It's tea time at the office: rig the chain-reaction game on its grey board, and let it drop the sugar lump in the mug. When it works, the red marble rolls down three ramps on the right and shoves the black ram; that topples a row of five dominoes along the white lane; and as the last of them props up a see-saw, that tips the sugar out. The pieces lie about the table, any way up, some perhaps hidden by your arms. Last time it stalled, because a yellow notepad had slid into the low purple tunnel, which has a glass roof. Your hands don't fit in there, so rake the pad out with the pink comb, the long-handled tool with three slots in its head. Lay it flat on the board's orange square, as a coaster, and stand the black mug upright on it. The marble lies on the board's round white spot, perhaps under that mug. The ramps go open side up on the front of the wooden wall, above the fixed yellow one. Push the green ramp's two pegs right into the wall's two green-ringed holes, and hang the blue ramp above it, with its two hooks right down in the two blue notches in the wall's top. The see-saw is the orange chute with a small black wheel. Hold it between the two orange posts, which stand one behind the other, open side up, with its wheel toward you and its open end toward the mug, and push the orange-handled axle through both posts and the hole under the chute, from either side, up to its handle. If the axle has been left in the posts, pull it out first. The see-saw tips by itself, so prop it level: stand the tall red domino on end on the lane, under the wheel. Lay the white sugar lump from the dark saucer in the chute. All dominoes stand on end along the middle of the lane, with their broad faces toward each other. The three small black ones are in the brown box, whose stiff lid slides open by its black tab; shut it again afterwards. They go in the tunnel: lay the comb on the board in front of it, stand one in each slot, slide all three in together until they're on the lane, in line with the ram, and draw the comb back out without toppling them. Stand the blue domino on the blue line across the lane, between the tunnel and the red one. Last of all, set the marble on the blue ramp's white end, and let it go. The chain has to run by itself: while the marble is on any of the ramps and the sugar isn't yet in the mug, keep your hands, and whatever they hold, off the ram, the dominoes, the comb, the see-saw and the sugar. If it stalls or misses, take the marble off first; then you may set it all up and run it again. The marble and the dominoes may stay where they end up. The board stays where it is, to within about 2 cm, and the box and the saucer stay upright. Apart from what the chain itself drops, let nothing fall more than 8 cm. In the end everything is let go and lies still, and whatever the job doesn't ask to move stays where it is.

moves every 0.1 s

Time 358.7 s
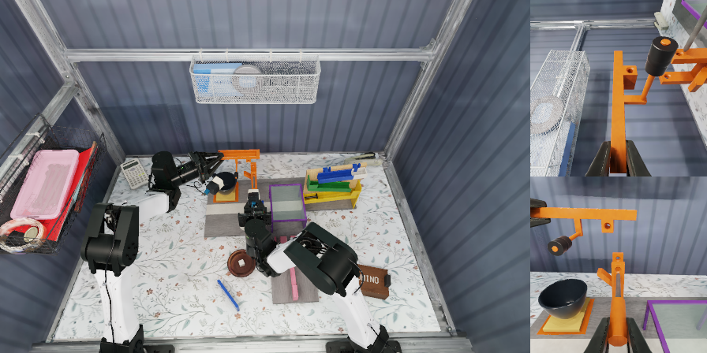C551 R493698387497502600600498503013 L468677411585499553499600504012

R503492485502500502490 L507511500
R502490487502499502490 L508511498498499500490
R502489488 L509513497
R502486491503500503490 L508513496
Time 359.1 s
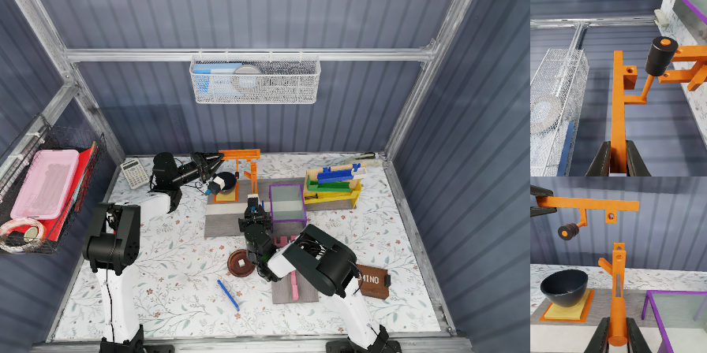C551 R493701384496504600600496505013 L468677411584498554499600505012

R502483493503500503490 L507515497
R502482494503500504490 L506517498497500500490
R503482495503501503490 L506517498
R503483495503501503490 L506514498
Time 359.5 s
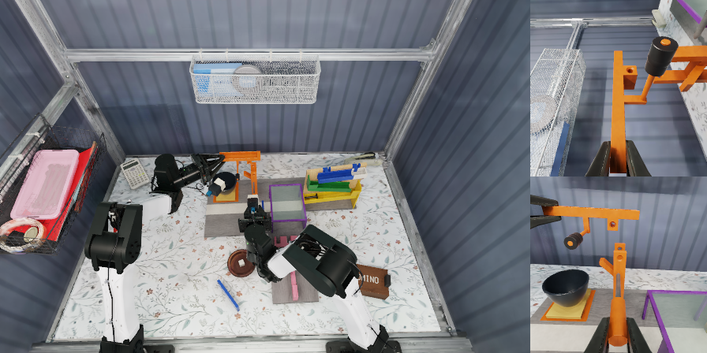C551 R493700384495503600600497505013 L468680412584499554499600504012

R502484495503501503490 L506511497
R502484495503500503490 L506508496
R502484495503500503490 L506507496
R502484495503500503490 L506508496
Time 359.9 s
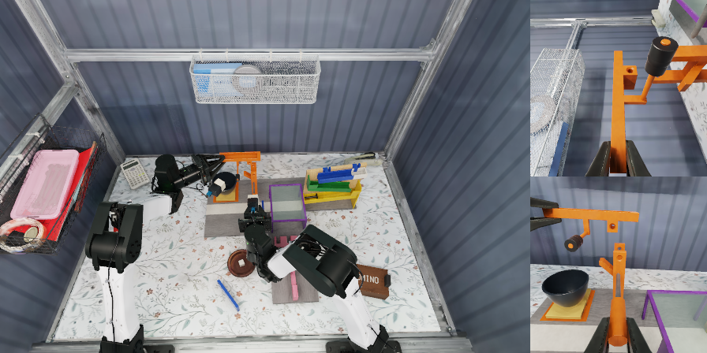C551 R493700384495503600600497505013 L468680412584499554499600504012

R502484495503500503490 L506508496
R502484495503500503490 L506508496
R502485496503500503490 L506508496
R501489497502501502490 L506508496
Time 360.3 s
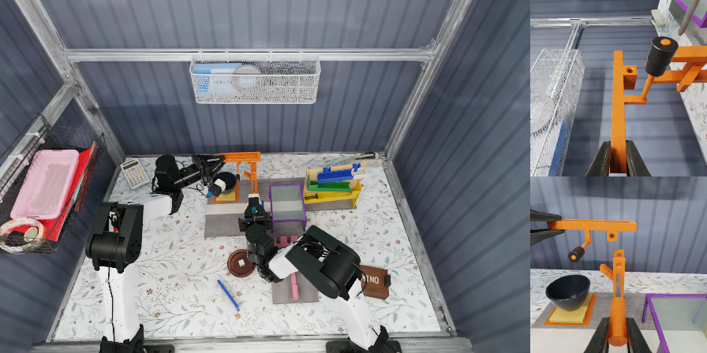C551 R493697383495501600600499505013 L469681412584499554499600504012

R501496498 L506507497
L504504498
hold
hold
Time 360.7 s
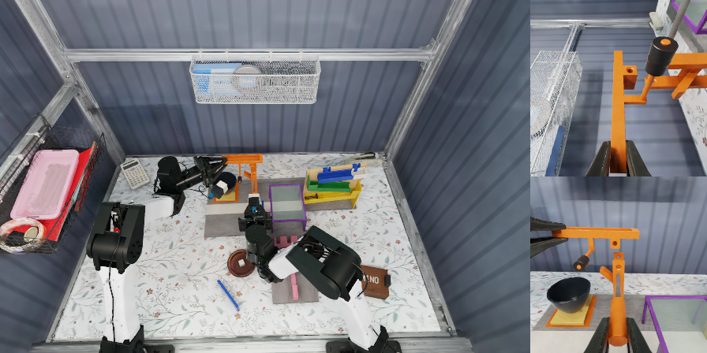C551 R494696382496501600600500504013 L470682411584500554499600503012

hold
hold
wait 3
L501504500
L502506499499500499490
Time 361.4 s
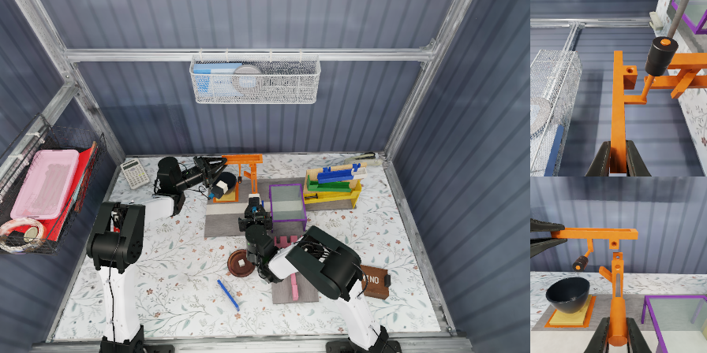C551 R494696382496501600600500504013 L470683411584500554499600502012

L502507499
L503508498
L504506498
L504506498500500499490
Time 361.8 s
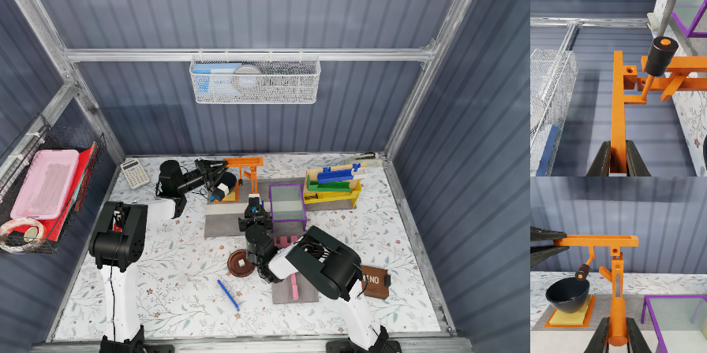C551 R494696382496501600600500504013 L470686410584500554500600501012

L504504499
L502501499
hold
L501498500
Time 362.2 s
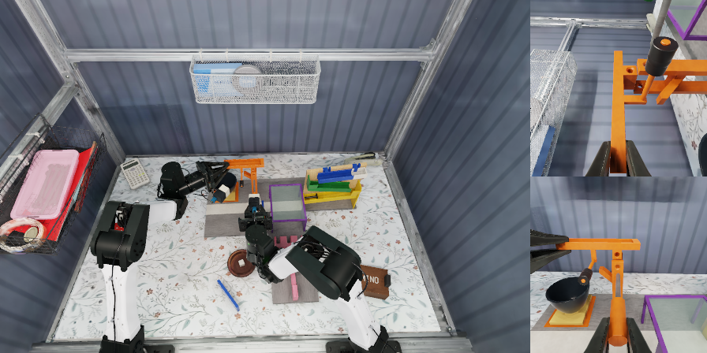C551 R494696382496501600600499504013 L471687410584500554500600500012

L501498500
L501498500
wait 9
L499500500
L499502500
L500505500
L500508500
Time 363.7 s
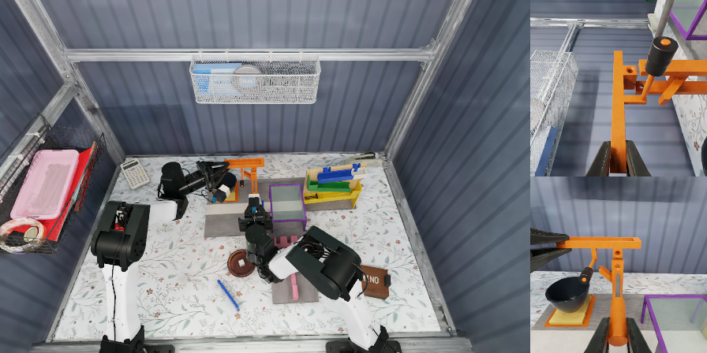C551 R494696382496501600600499504013 L471687410584499554500600501012

L500509500
L499507500
L499504500
L499503500
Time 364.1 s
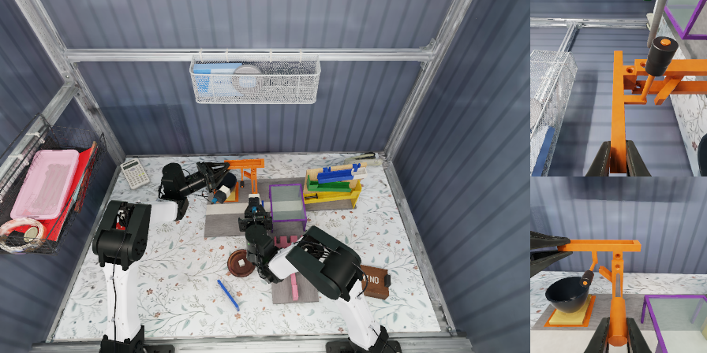C551 R494696382496501600600499504013 L471688410584499554500600501012

L499503500
L499503500
L499504500
L500503499
L499503500
L499503499
L500503499
L499503500
L499503500
L500503499
L499503500
L499503500
L499503499
L500503499
L500503500
L499503500
L500503499
L499503500
L499503500
L499499499
L499496499
L500495499
L500495500
L499495500
L499494499
L499494500
L499494499
L499494500
L500493499
L499493500
L499493500
L499493500
L499493499
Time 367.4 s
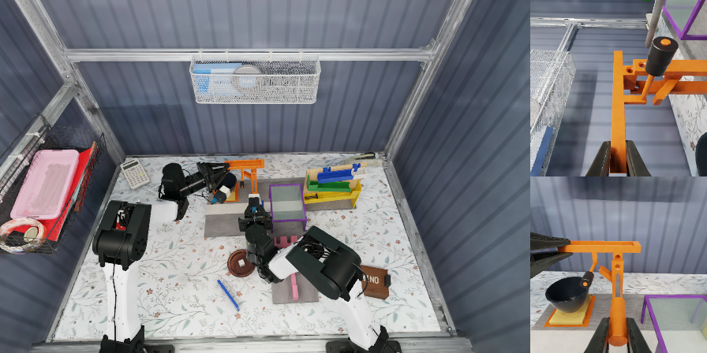C551 R494696382496501600600499504013 L471689410584500554500600501012

L499493500
L499493499
L500492499
L499492500
L499492500
L500492500
L500492499
L500492499
L499492500
L499492500
L499492500
L499492500
L499493500
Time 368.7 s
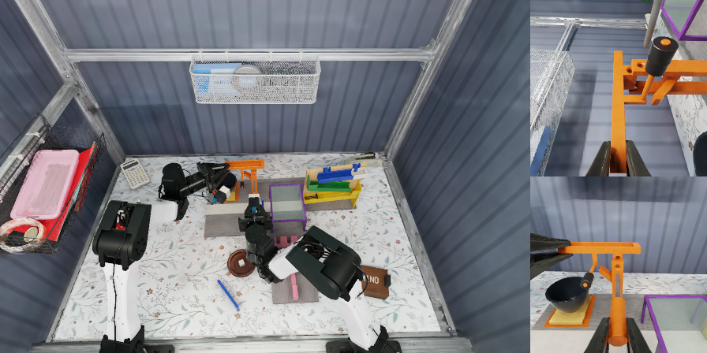C551 R494696382496501600600499504013 L471689410584500554500600500012

L500495500
L500493500
L500491499
L499491499
L499491500
L499491500
L499491500
L499491500
L499490500
L499491500
L500490500
L499490500
L499490500
L499490500
L499490500
L499490500
L500491500
